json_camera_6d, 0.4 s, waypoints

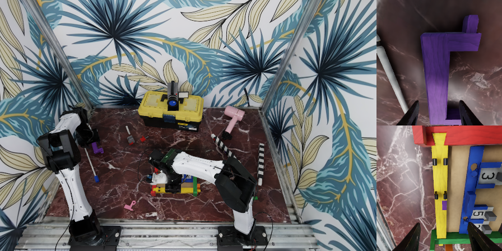R -63 274 833, -1 62 78, 1 -78 62, 58. L -525 109 1013, -1 63 78, 88 -37 31, 50. Camera 898, 2 -62 -79
{"right": {"position": [-0.063, 0.274, 0.833], "rotation": [-1.000, -0.015, -0.001, 0.011, -0.784, 0.620], "gripper": 0.058}, "left": {"position": [-0.525, 0.109, 1.013], "rotation": [-0.481, -0.688, 0.544, 0.876, -0.368, 0.311], "gripper": 0.050}}

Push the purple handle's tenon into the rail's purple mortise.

{"right": {"position": [-0.063, 0.274, 0.833], "rotation": [-1.000, -0.017, -0.003, 0.012, -0.784, 0.621], "gripper": 0.058}, "left": {"position": [-0.526, 0.115, 1.023], "rotation": [-0.489, -0.690, 0.534, 0.872, -0.377, 0.312], "gripper": 0.050}}
